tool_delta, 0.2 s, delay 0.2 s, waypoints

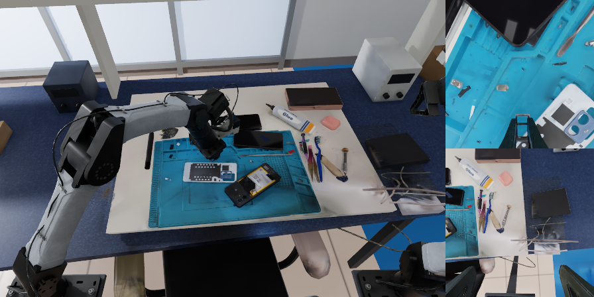R 451 400 438, -3 89 45, 100 2 4, 92. L -24 684 540, 25 96 15, 61 -3 -79, 13. Camera 710, 0 77 64, 100 0 0

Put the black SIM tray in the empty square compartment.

R500500500 L510466468515509454494
